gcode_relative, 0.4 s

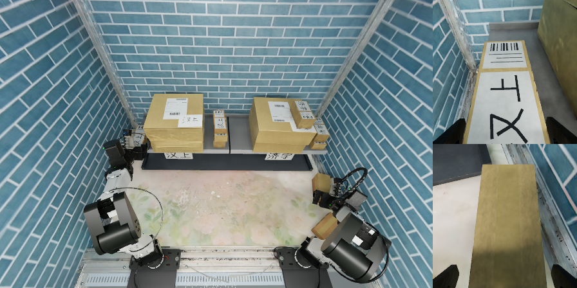R 252 -479 62, 68 -19 -71, -26 -96 0, 93. L 444 438 214, 92 1 -40, 0 -100 -2, 78. Camera -103 70 881, 64 -2 -77, -1 -100 2

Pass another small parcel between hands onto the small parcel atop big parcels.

T1 G91 G1 X0.3 Y-0.8 Z-0.6 A0.0 B0.0 C-0.2 S51.5
T2 G91 G1 X-0.1 Y0.7 Z0.1 A0.0 B0.0 C0.0 S79.1
